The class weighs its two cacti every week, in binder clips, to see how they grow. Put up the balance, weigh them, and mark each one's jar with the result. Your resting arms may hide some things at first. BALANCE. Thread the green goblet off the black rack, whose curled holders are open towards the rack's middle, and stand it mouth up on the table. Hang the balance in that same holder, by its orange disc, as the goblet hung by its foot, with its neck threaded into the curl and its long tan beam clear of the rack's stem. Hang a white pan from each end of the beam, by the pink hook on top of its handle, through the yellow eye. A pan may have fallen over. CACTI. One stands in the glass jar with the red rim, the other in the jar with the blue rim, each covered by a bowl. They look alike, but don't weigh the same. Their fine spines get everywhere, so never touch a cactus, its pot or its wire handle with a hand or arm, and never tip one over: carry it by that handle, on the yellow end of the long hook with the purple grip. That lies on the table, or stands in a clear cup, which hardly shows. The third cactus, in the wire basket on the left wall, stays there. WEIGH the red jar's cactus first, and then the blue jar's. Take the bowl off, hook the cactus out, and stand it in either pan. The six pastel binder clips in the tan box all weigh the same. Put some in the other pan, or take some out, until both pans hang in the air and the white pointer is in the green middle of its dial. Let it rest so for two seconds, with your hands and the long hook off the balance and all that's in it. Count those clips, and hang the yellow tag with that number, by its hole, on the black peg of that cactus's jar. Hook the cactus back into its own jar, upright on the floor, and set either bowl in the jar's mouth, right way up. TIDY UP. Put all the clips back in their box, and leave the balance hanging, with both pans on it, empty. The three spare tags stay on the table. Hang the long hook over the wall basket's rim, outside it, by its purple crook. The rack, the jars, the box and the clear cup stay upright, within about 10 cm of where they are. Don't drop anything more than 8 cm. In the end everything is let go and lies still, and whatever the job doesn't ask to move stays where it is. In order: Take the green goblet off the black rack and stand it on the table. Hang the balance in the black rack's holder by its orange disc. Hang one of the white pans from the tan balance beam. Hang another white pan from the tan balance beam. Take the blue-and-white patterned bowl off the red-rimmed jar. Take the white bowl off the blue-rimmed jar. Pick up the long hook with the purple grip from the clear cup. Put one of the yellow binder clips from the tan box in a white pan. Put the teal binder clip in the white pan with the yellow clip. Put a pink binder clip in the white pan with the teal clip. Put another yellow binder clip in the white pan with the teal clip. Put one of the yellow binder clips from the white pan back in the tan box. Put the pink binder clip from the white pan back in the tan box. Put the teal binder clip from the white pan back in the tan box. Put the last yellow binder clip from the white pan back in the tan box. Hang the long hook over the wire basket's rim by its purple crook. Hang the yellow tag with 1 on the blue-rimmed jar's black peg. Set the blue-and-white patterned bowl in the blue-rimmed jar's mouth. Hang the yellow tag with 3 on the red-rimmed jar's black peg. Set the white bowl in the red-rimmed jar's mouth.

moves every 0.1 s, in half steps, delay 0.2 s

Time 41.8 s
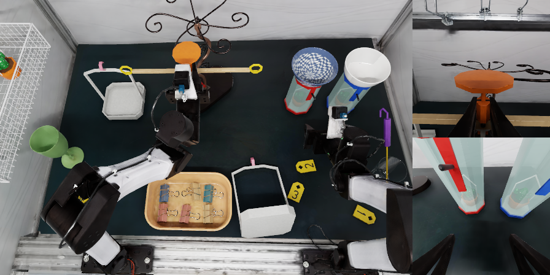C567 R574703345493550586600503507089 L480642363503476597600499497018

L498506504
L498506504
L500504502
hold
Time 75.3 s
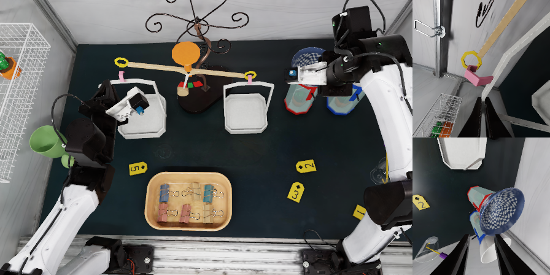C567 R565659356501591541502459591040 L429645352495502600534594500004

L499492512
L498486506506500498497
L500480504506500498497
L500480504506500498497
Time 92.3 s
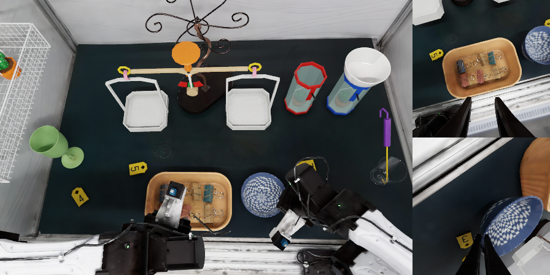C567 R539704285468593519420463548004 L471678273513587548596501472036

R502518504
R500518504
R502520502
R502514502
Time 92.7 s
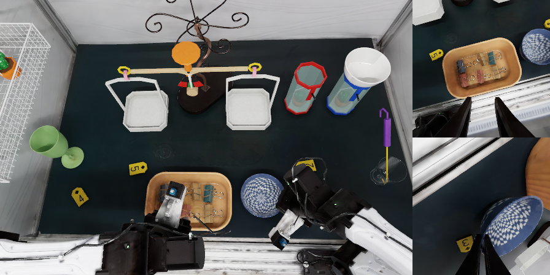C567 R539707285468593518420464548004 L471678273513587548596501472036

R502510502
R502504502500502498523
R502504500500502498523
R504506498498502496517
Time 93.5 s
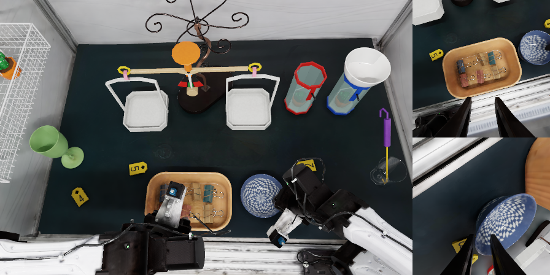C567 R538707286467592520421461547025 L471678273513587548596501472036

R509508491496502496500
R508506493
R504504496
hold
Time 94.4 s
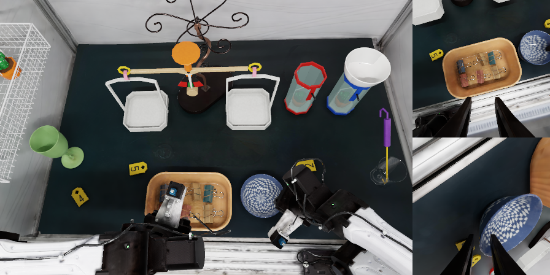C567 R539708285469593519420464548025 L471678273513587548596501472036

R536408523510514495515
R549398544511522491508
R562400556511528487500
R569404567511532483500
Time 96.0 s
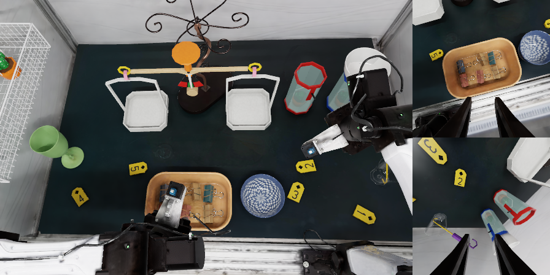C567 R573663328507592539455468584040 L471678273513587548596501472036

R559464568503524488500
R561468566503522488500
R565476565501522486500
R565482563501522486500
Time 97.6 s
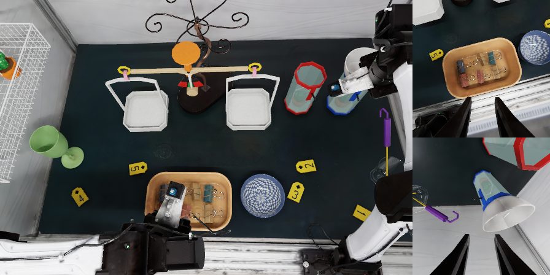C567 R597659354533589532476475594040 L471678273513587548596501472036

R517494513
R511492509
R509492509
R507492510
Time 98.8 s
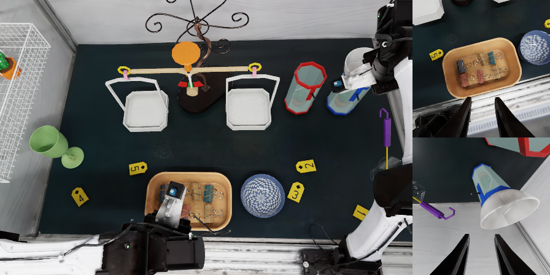C567 R600659356536588531477476594040 L471678273513587548596501472036

R504516506
R509530507502498502500
R509532507
R507528510
R503510514510498501500
R501510514510496503500
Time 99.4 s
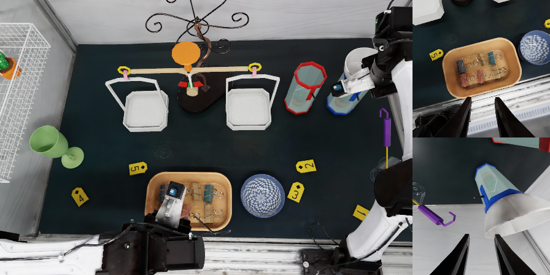C567 R602665356536589529478478595040 L471678273513587548596501472036

R501504510510498503500
R499496508510496503500
R499494508510496503500
R499496508508496501500
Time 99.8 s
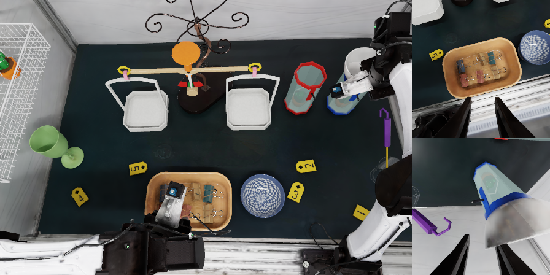C567 R603669358536589530478477595040 L471678273513587548596501472036

R498496506508498501500
R498492504508498501500
R496492502506498504500
R494488500506496504500
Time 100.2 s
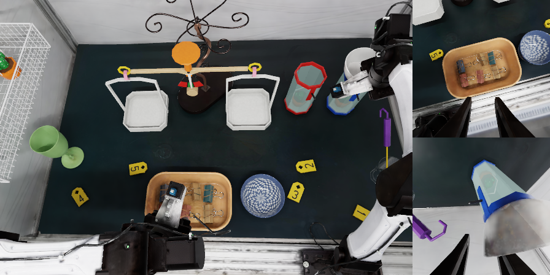C567 R604671358536588531478476595040 L471678273513587548596501472036

R494488500506496504500
R492488501504496502500
R492488499504498502460
R494486496504498502460
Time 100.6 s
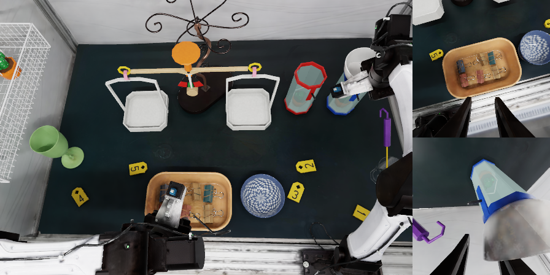C567 R604671359536588531478476594040 L471678273513587548596501472036

R494486498504498502482
R497494492500500500494
R498494494500500500494
R500494494500500500494
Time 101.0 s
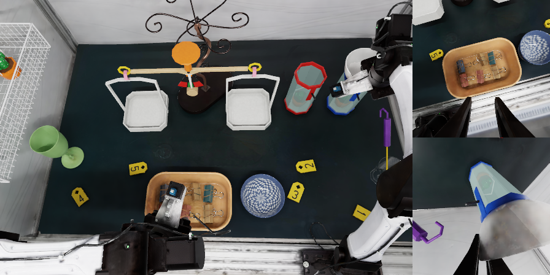C567 R604670359535588533477474594007 L471678273513587548596501472036

R500496496
R500496498
hold
hold
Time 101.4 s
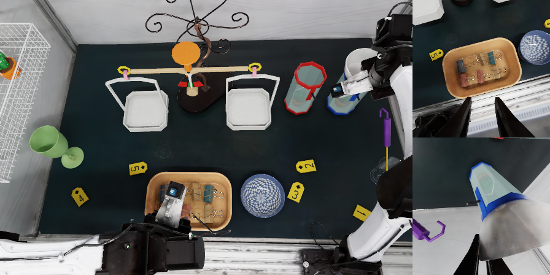C567 R604670359534588533477474594007 L471678273513587548596501472036

R500482500
R500466500
R500450502
R502444506
R499448508504500500494
R494458504502498502494
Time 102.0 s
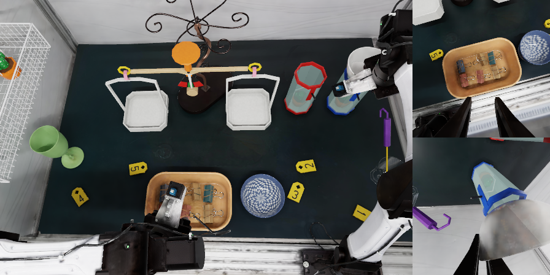C567 R603662357534588533477474594007 L471678273513587548596501472036

R479472484506492506494
R465480466513488509494
R468486472513490507494
R464476473521490506494
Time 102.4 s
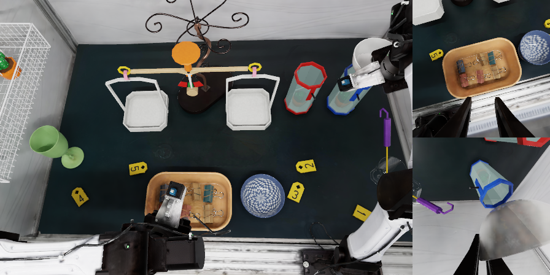C567 R601658350531589533475474593007 L471678273513587548596501472036

R460480477526490504494
R464500479520492504494
R466510478518496503494
R469516484520498503494
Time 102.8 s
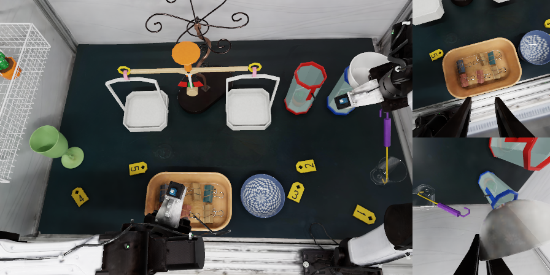C567 R596657340528589537472471591007 L471678273513587548596501472036

R473520492518500501494
R477526488516502501494
R479530492518506501494
R484530495516506499494
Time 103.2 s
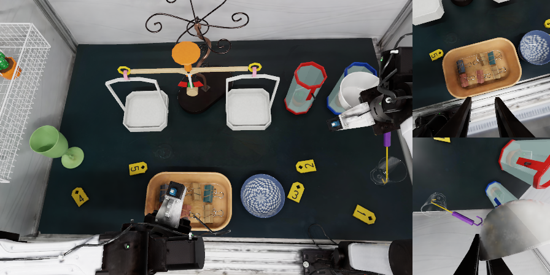C567 R591663331526588539470469590007 L471678273513587548596501472036

R488536495514508497494
R490542499514510495494
R494538502514510495494
R496546502510510495494
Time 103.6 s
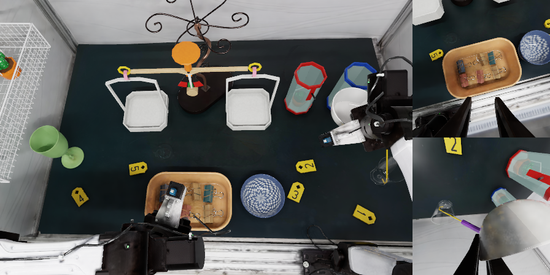C567 R588671325527589538471470591007 L471678273513587548596501472036

R501550508510510495494
R501544512510510495494
R503550516508510493494
R508548525510510493494
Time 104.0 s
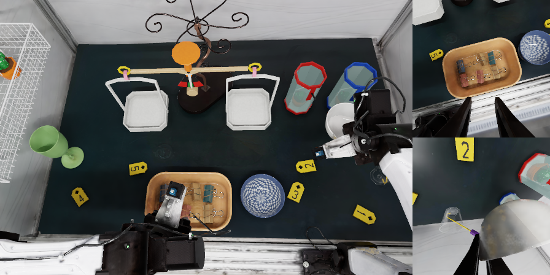C567 R588681319529590533473474593007 L471678273513587548596501472036

R508550527510510493494
R508534529510508493494
R509530535508506495494
R509528539508506495494
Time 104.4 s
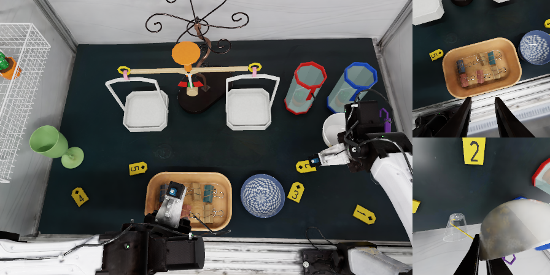C567 R588689318532589532475476594007 L471678273513587548596501472036

R511532537506506496494
R513532533504506496494
R512526529504506496494
R512522529506506496494
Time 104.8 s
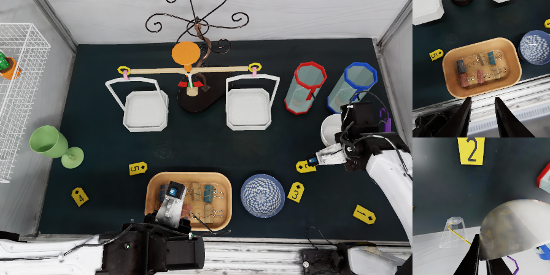C567 R588693320532590531475477594007 L471678273513587548596501472036

R514522527506506494495
R514522527504506494494
R514522525504504494494
R512516525504504496494
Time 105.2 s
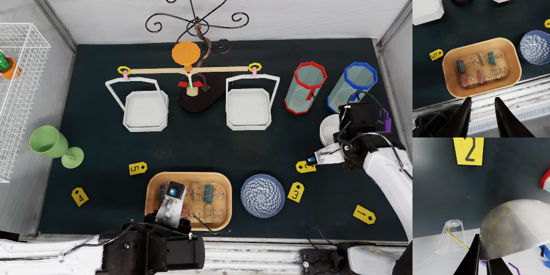C567 R589696321533589530475477594007 L471678273513587548596501472036

R512512521504504496494
R510508521504504496494
R507508519504504496494
R509506519504504496495
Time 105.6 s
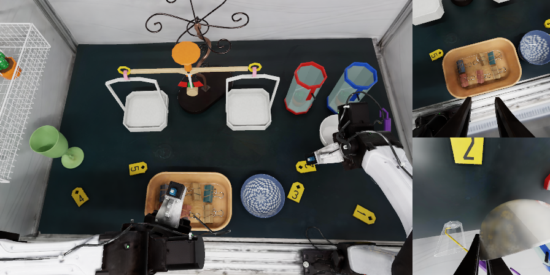C567 R589697322533589530476477594007 L471678273513587548596501472036

R509506519504504496494
R507504518504502496495
R505498514506502498495
R503494512
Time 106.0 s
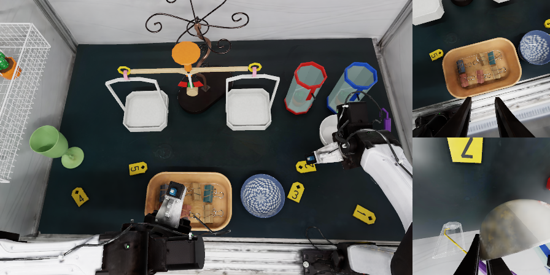C567 R590698323535589529476478595006 L471678273513587548596501472036

R502496506
hold
hold
hold
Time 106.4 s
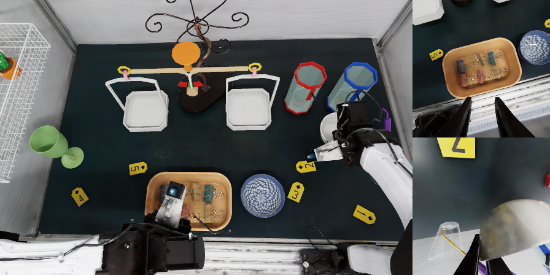C567 R591698324535588531476476594006 L471678273513587548596501472036

hold
R498516500500500498495
R498528500502500496495
R498532498
R500538494500500494495
R496534498
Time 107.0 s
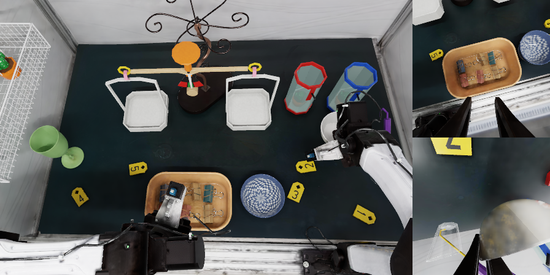C567 R591701324537587532477476594006 L471678273513587548596501472036

R494530500
R494528500502498496495
R496524500
R496526498
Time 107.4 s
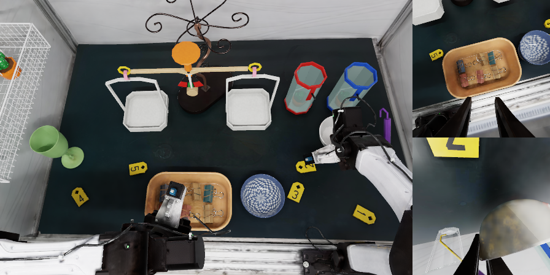C567 R591704324539586532476475594006 L471678273513587548596501472036

R496526498
R494522498
R494516496
R494512496
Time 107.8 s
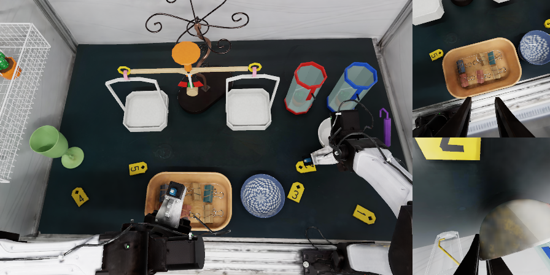C567 R591707325539586533476475594006 L471678273513587548596501472036

R496510494498498498523
R495512492498498498523
R495512490496498498517
R495516486492498501500
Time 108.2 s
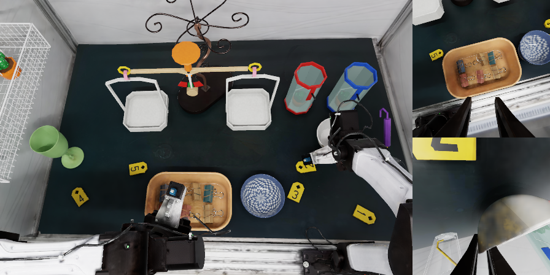C567 R592706326540585535476473593028 L471678273513587548596501472036

R497514484492498501500
R497512486492500501500
R497510488494500500500
R497506492
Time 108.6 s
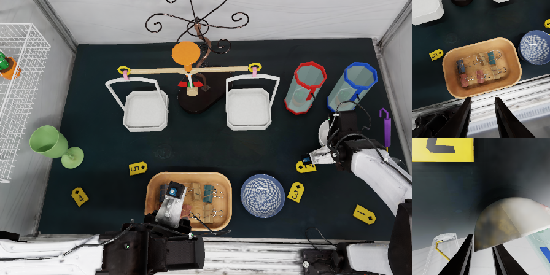C567 R591707325540585535476473593028 L471678273513587548596501472036

R500504494
R500502496
hold
hold
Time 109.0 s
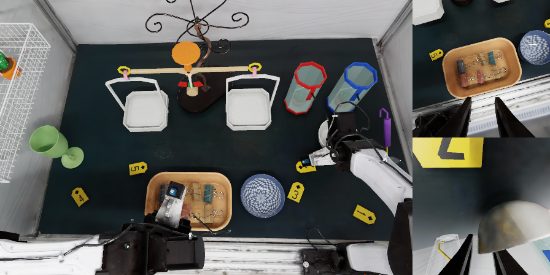C567 R591708324540585533476475594028 L471678273513587548596501472036

hold
R489480493
R481460485
R479442482505508510517
R483422487511518517517
R491418493516528529509
R495424490515534535500
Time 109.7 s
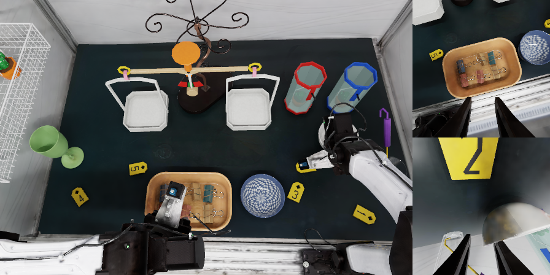C567 R588703321538587532478475594044 L471678273513587548596501472036

R503428488515538539500
R511426487513540539500
R516422493515542539500
R520420497515542539500
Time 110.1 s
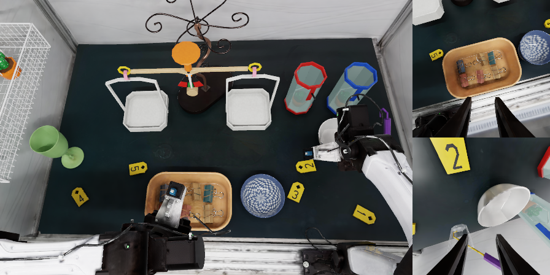C567 R589693320531590531500467594044 L471678273513587548596501472036

R524422498515542539500
R528422500515542537500
R530426502513542537500
R531430506513542537500
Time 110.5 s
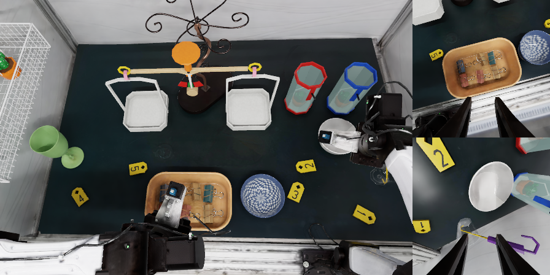C567 R595682320523592530527464589044 L471678273513587548596501472036

R531442508511542539500
R531452508511542539500
R529458510511542539500
R527460514513540539500
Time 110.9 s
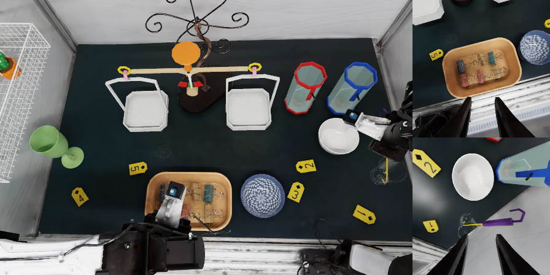C567 R603673321515594531556466576044 L471678273513587548596501472036

R523466518513540539500
R520472521515540539500
R516480521515540541500
R514484523517540541500
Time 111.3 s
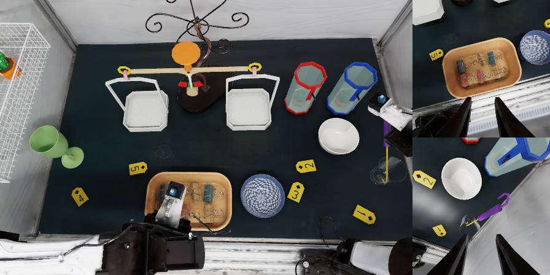C567 R608670322507595531574474562044 L471678273513587548596501472036

R510490525519538541500
R506492528519534537500
R502490528518528531500
R502492530518526527500
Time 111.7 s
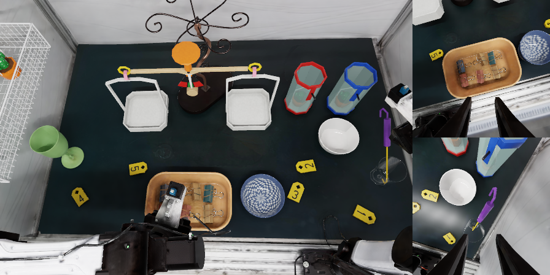C567 R611671323497594534589487545044 L471678273513587548596501472036

R502494528520524525500
R504498526520524525500
R504502524518520521500
R504494522515514515500
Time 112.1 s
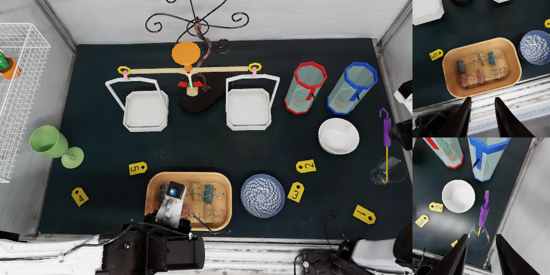C567 R611672325491592538595496532044 L471678273513587548596501472036

R502488522513506509500
R501488518512504505500
R503488516510502503500
R503488516510500503500
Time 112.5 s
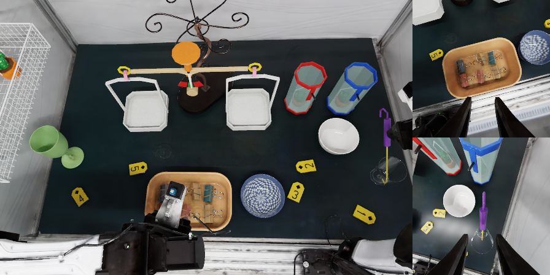C567 R611673326489591541596500527044 L471678273513587548596501472036

R503488514510500503500
R503488512510500501500
R503490510506500502500
R502494506
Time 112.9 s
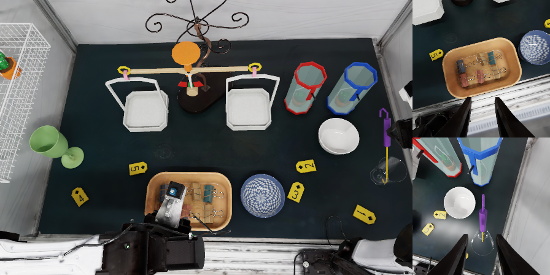C567 R611672327488589543597501526044 L471678273513587548596501472036

R502494502
R502496502
R502496502
R502496502
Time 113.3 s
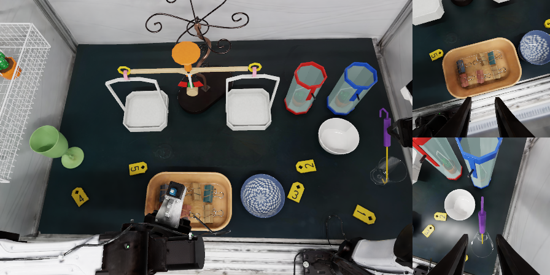C567 R611672328487589544597501526044 L471678273513587548596501472036

hold
hold
hold
hold
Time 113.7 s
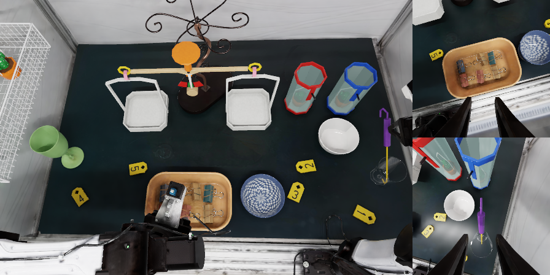C567 R612671328487588545597500526044 L471678273513587548596501472036

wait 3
R495518508500502498500
R493530517
R495536518
R496540520500504496500
R497538520500504496500
R499536518500504496500
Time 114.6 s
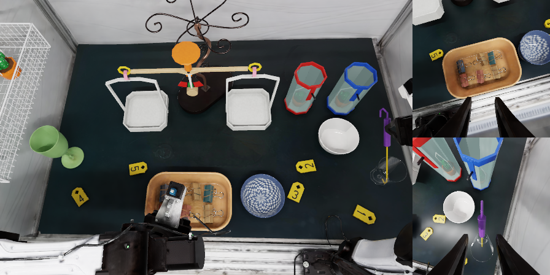C567 R611674330487588545597501526044 L471678273513587548596501472036

R501530514500504496500
R501528512
R501526510
R499528510
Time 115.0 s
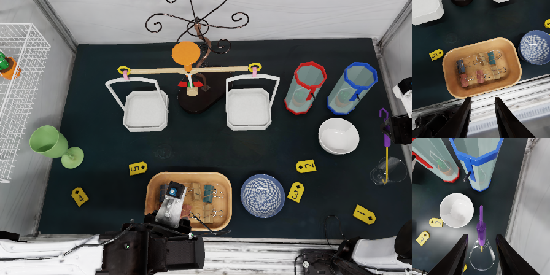C567 R611678332488588546597500525044 L471678273513587548596501472036

R499530510
R498528506
R500522504
R500516502
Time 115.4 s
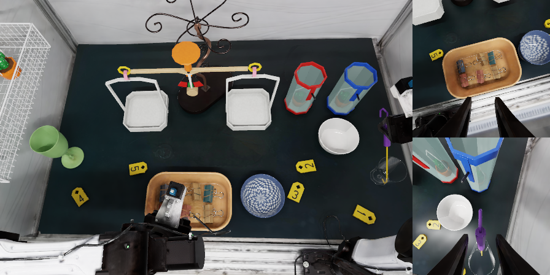C567 R610680334489588546597500524044 L471678273513587548596501472036

R500514500
R498514500
R498514500498502498460
R498512498498502498460
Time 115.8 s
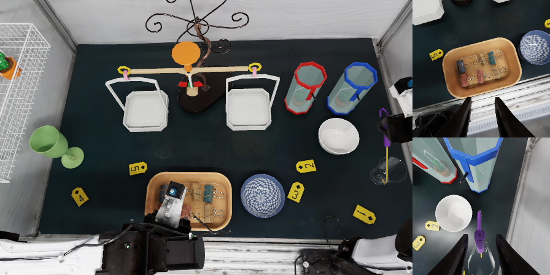C567 R611681334489588546597499524044 L471678273513587548596501472036

R500508500500502498477
R502506498500500498487
R502506498500500498487
R502506498500498498487
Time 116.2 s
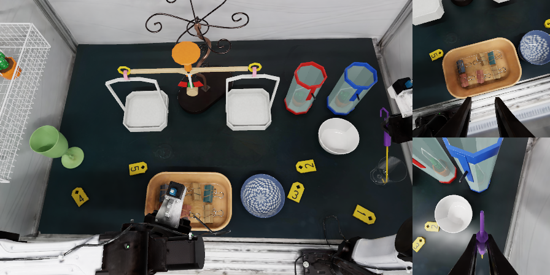C567 R610681334490588546597499523014 L471678273513587548596501472036

R502506498
R502506498
R502504498
R502506498
R502506498
R502506498
R502506498
R502504498
R502506498
R502504498
R502504498
R502504498
R502504498
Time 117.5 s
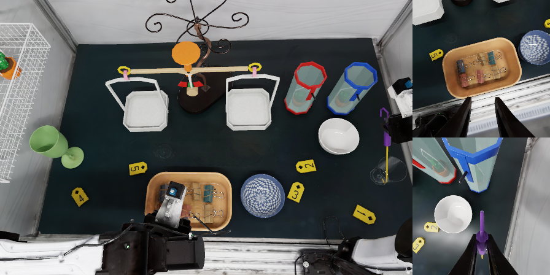C567 R610681334490588546597499523014 L471678273513587548596501472036

R500486500
R500468502
R498444504
R498422506
R494398506
R490388503
R486384497498502506490
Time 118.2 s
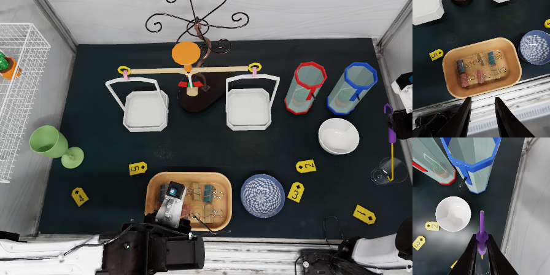C567 R612673336492588547597496524014 L471678273513587548596501472036

R481386491496502506490
R467386492505506508490
R454384495515512507490
R436386507525518506490
